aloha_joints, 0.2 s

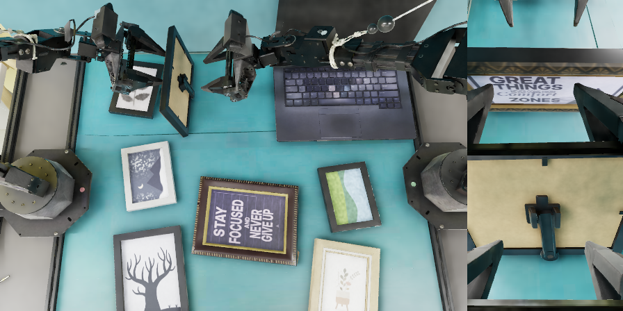R joints -32 29 6 94 26 -109, 250 90 122, 4 87 -49, 100 -6 -1, 65. L joints 73 5 45 -84 61 136, 263 191 135, -3 -90 -43, -100 4 0, 64. Camera -161 32 830, 29 0 -96, -2 -100 0
[1.268, 0.092, 0.777, -1.468, 1.073, 2.367, 1.00, -0.562, 0.500, 0.101, 1.636, 0.461, -1.900, 1.00]

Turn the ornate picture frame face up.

[1.140, 0.139, 0.724, -1.545, 0.995, 2.332, 1.00, -0.561, 0.492, 0.102, 1.647, 0.460, -1.908, 1.00]
